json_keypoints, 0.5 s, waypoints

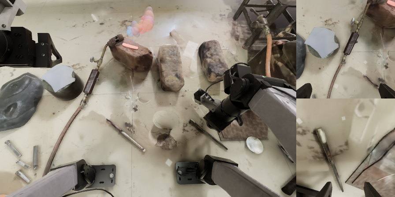R 172 -265 69, -5 -10 -99, 59 -80 5, 46. L 281 256 304, 47 1 -89, 0 -100 -1, 92. Camera 54 1 555, 41 -3 -91, -3 -100 2
{"right": {"points": [178.1, -252.8, 187.8, 152.7, -238.7, 66.8, 191.8, -291.6, 70.4]}, "left": {"points": [224.9, 255.4, 410.4, 280.7, 200.2, 303.8, 280.8, 312.2, 304.6]}}

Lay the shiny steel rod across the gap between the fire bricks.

{"right": {"points": [135.9, -257.3, 168.4, 110.8, -235.3, 48.9, 156.9, -278.5, 47.9]}, "left": {"points": [224.8, 255.4, 410.5, 280.6, 200.1, 303.8, 280.7, 312.1, 304.7]}}
